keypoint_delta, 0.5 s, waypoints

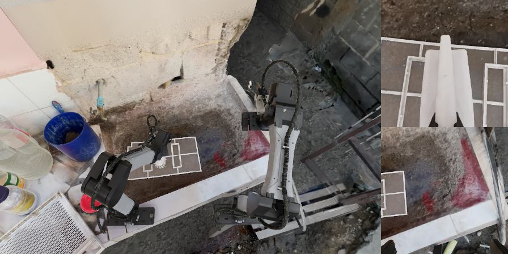R 253 652 417, -3 89 45, 100 2 3, 93. L -157 933 440, -14 85 50, 97 2 23, 14. Camera 965, 1 85 52, 100 -1 0

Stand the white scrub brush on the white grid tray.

R500500500 L506527508512500496522502504
